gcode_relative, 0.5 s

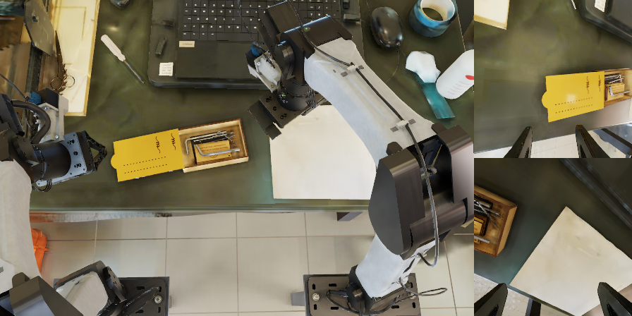R 320 -94 77, 2 0 -100, 60 -80 1, 92. L 244 257 82, 39 -34 -86, 13 -90 42, 45. Camera -7 23 823, 31 -3 -95, -2 -100 3

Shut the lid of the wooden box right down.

T1 G91 G1 X0.5 Y-60.1 Z8.7 A-0.7 B1.0 C-13.3 S91.8
T2 G91 G1 X3.9 Y-2.9 Z-11.8 A-8.5 B-5.2 C3.7 S44.6
